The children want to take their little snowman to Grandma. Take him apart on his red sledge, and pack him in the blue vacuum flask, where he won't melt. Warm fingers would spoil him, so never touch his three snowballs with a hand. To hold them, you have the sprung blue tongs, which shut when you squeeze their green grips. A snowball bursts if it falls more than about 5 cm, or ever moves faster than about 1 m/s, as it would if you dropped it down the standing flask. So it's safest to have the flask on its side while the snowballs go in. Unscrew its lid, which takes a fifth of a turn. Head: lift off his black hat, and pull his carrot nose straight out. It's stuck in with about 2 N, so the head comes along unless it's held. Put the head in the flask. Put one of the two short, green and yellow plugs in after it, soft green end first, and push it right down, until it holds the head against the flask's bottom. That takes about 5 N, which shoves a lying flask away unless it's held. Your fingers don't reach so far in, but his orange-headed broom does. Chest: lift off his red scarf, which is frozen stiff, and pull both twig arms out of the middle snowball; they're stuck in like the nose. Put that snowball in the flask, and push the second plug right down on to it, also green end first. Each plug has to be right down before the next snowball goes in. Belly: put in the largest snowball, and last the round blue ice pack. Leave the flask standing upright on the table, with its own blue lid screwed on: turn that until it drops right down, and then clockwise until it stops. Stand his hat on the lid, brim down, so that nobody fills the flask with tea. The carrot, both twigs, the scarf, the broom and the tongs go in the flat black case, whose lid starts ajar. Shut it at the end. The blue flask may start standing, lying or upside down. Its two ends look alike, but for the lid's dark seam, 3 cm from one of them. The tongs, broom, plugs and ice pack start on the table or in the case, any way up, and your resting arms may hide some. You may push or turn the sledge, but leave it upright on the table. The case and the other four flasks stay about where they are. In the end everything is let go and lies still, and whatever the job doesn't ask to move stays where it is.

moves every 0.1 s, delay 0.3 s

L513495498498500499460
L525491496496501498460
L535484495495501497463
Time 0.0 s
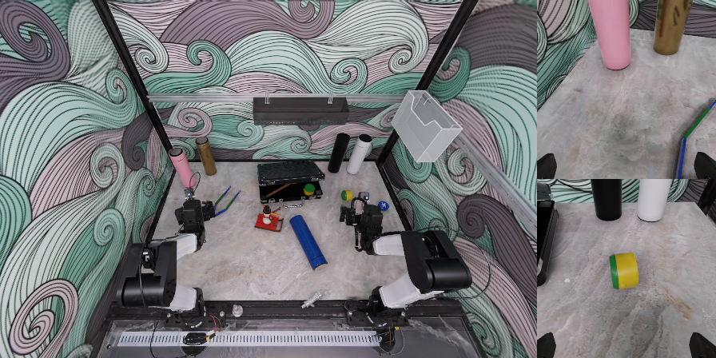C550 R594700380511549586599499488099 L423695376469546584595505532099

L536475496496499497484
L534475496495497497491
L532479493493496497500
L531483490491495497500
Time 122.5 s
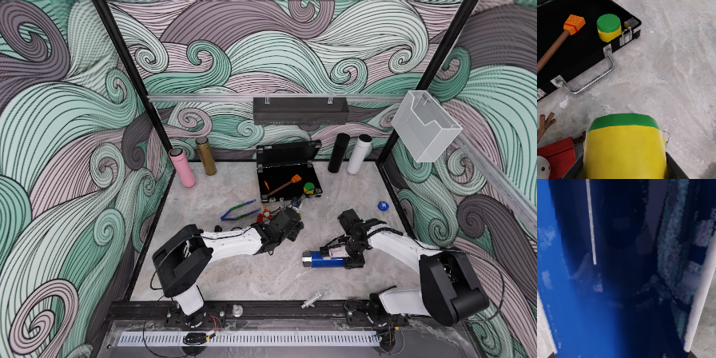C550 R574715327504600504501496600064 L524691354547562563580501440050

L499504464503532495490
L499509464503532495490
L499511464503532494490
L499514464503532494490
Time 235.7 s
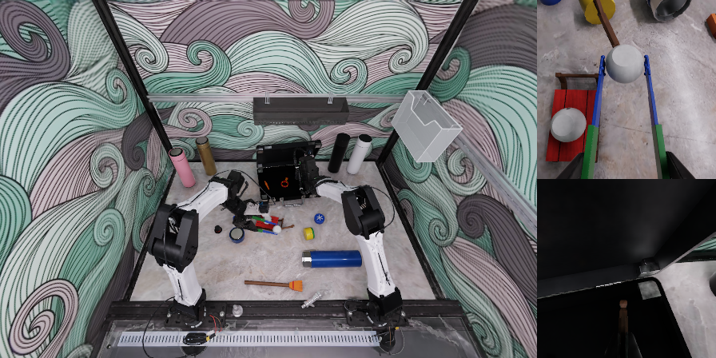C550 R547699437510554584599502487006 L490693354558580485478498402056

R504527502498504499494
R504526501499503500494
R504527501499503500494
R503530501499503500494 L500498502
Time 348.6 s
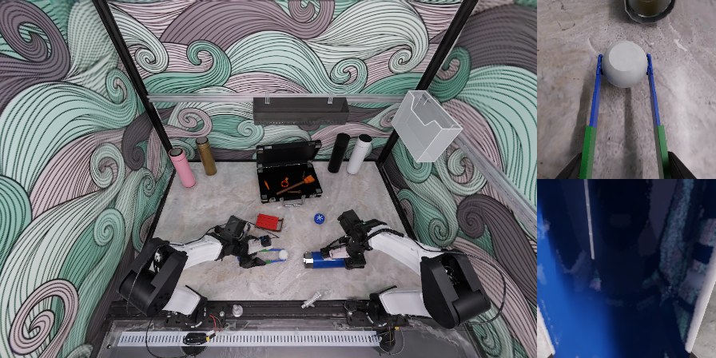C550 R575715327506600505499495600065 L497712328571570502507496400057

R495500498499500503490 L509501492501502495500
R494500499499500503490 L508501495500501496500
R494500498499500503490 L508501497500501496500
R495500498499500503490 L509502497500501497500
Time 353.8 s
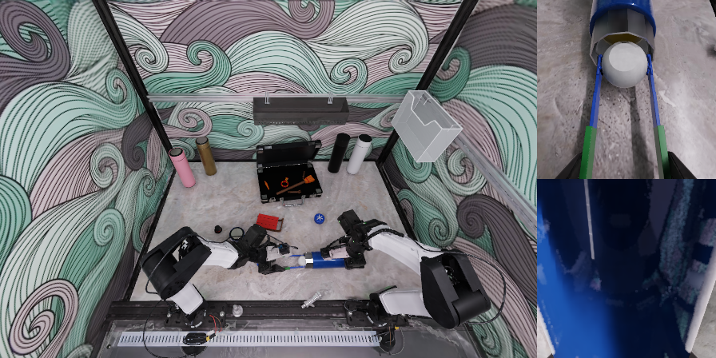C550 R575715327506600505499495600065 L515714324576565500501498400057

R494500498499500503490 L509499502
R495500498499500503490 L508499502
R495500499499500503490 L508499503
R495500498499500503490 L508500502
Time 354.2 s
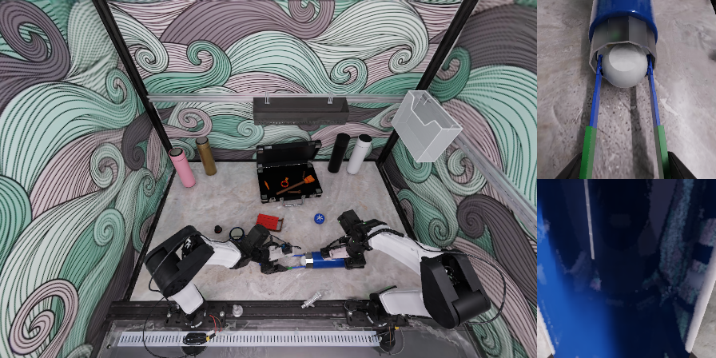C550 R575715327506600505499495600065 L517714324576565500502498400057

R494500498499500503490 L509499502
R494500498499500503490 L507499502
R495500498499500503490 L508499502
R495500499499500503490 L508499502
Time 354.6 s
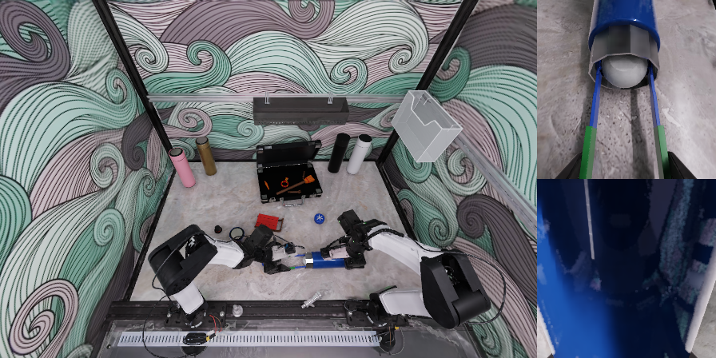C550 R575715327506600505499495600065 L520715324576565500502498400057

R495500498499500503490 L509499501500500499500
R495500498499500503490 L507499501
R495500499499500503490 L504499502
R494500498499500503490 L502498502
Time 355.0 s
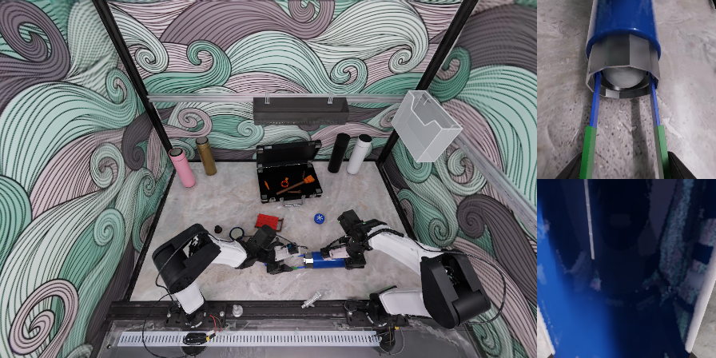C550 R575715327506600505499495600065 L522715324576565500502498400057

R495500498499500503490 L502498502
R495500498499500503490 L502498502
R494500498499500503490 L502498502
R495500499499500503490 L502498502
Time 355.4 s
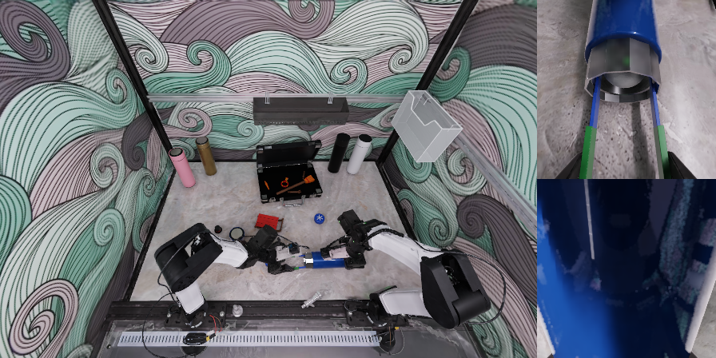C550 R575715327506600505499495600065 L523715324576565500502497400057

R495500498499500503490 L502498501
R495500498499500503490 L500500500500500500500
R495500498499500503490
R495500498499500503490
R494500498499500503490
R495500499499500503490 L500500500500500500514
R495500498499500503490
R495500499499500503490 L500500499500501500496
R494500499499500503490 L497503496498501501487
R495500498499500503490 L496505496498500502492
R495500498 L496504498
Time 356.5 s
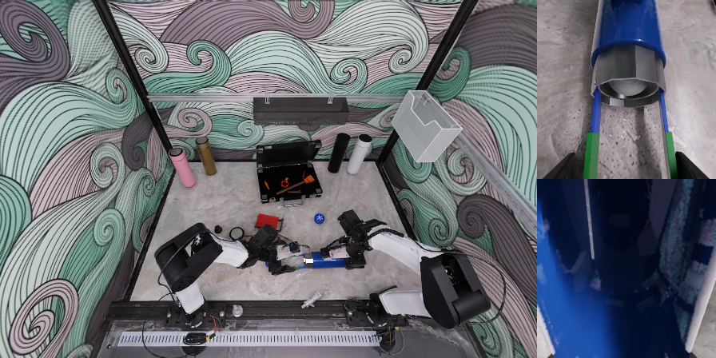C550 R575715327506600505499495600065 L524714325577564501503499400065

R495500498 L496504497
R495500498 L496504498
R495500498 L496504498
R495500498 L496504498
R495500498 L497504497
R495500498 L497503498
R495500498 L497503498
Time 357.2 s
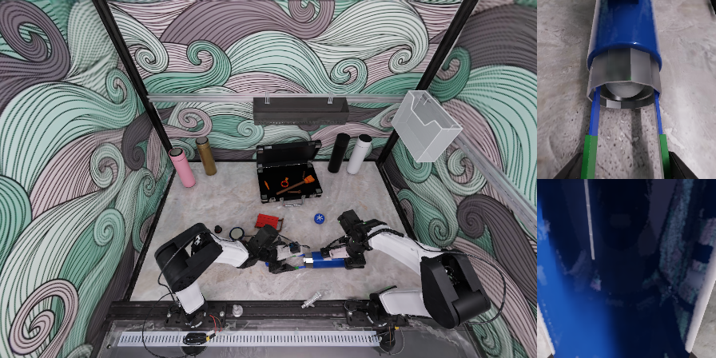C550 R575715327506600505499495600065 L524714325577564500502498400059

R495500498 L497503498
R495500498 L498502498
R495500498 L498501499
R495500498 L498501499
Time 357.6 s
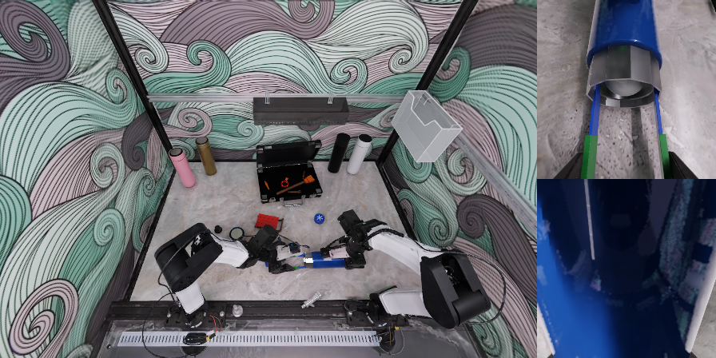C550 R575715327506600505499495600065 L523715325576565501503498400059

R495500498 L499501499
R495500498 L499501498
R495500498 L499501499
R495500498 L499501499
R495500498 L499501499
R495500498
R495500498
R495500498
R495500498
R495500498
R495500498
R495500498
R495500499 L485501495499502501500
R495500498 L470502491498504501500
R495500499 L473502490498505501500
R496500499 L475499491498505500500
R496500499 L478496493499505498500
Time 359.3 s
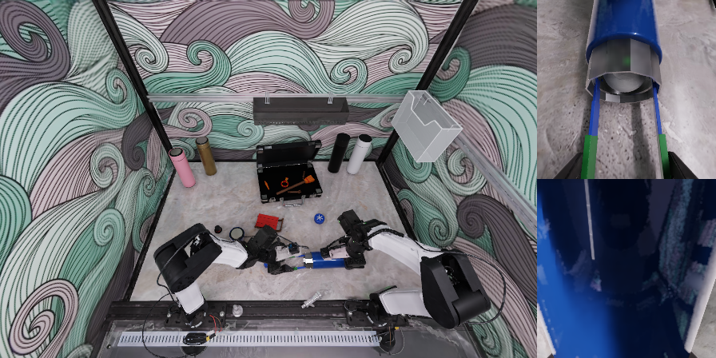C550 R575715327506600505498495600065 L519715324576565500503497400059

R496500499 L474488496501504496500
R496500499 L471482501502502495500
R496500499 L482472515505501495500
R496500499 L493465528507499495500
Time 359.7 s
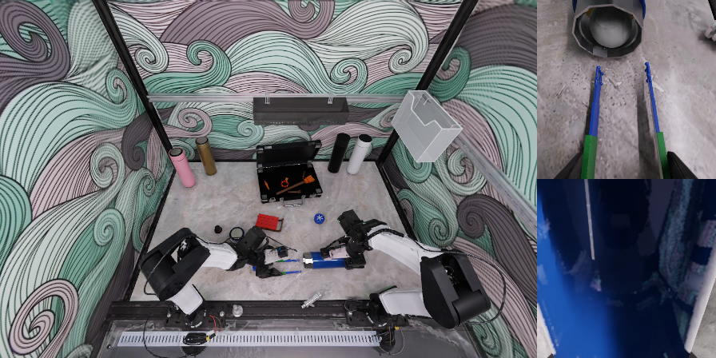C550 R575715327505600505498495600065 L508717321573568496502493400059

R496500499 L501465538506498497500
R496500499 L506464545506496498500
R496500499 L506464546506495498500
R496500499 L504467544504495499500
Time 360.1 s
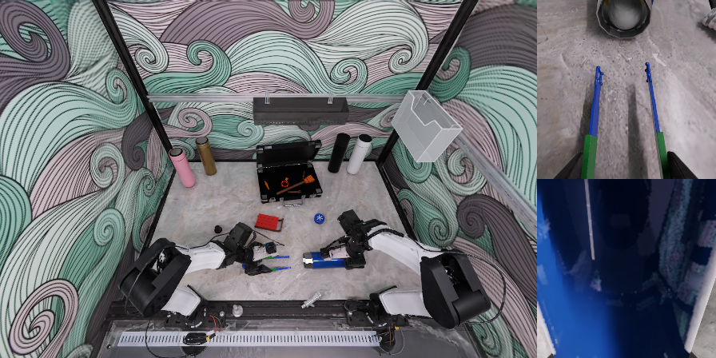C550 R575715327505600505498495600065 L501711326573568500506494400059

R496500499 L501471544503494500500
R496500499 L500471546503494501500
R496500499 L501472547504494501500
R496500499 L501473548505493501500
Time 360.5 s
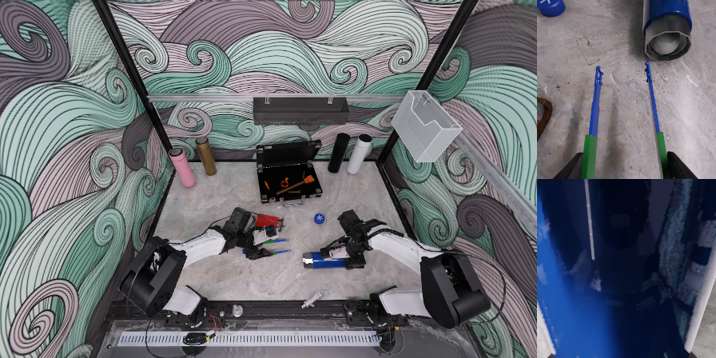C550 R575715327505600505498495600065 L501702338573568506512496401059

R496500499 L502476549505492501500
R496500499 L502477551505491502500
R496500499 L504479554505491502500
R496500499 L505480555505490501500
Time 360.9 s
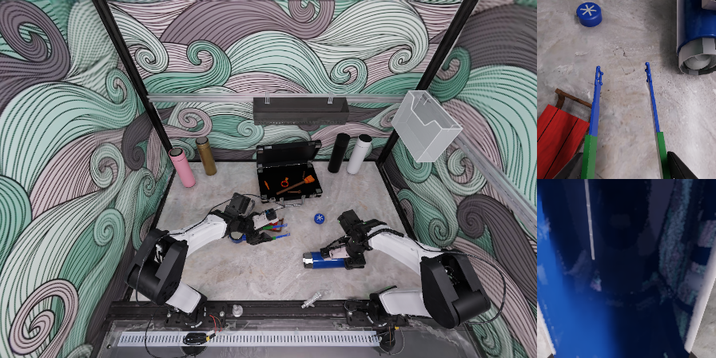C550 R575715327505600505498495600065 L501696349571569511519497402059

R496500499 L506483556505489501500
R496500499 L507485556505488501500
R496500499 L508485558505487501500
R496500499 L509485559505487501500
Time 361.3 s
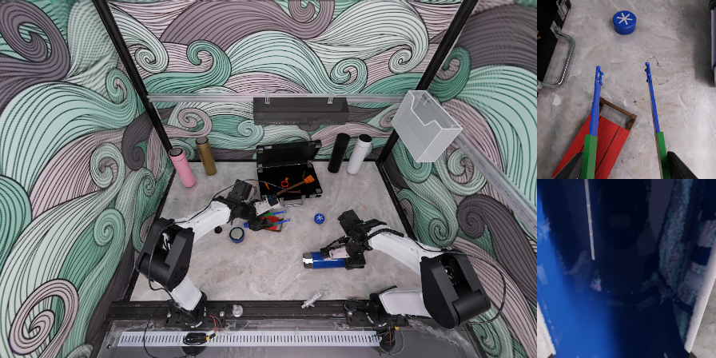C550 R575715327505600505498495600065 L502692362568572517526498404059

R496500499 L508485559506487501500
R496500499 L508486559506487500500
R496500499 L507487558506486500500
R496500499 L507487559506486500500
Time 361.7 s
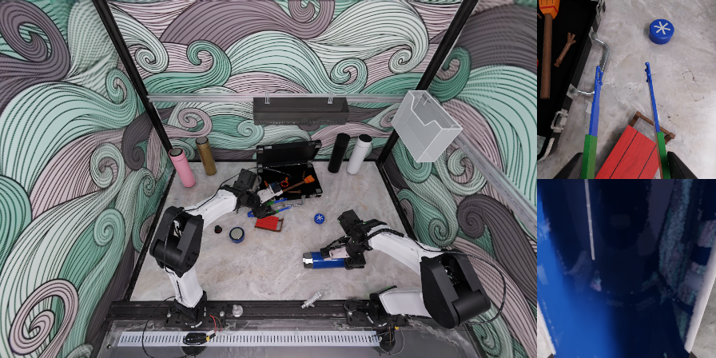C550 R575715327505600505498495600065 L505691376563574524536499407059

R496500499 L510487558506486501500
R496500499 L512488558506487501500
R496500499 L514492556506487501500
R496500499 L514496554506486500500
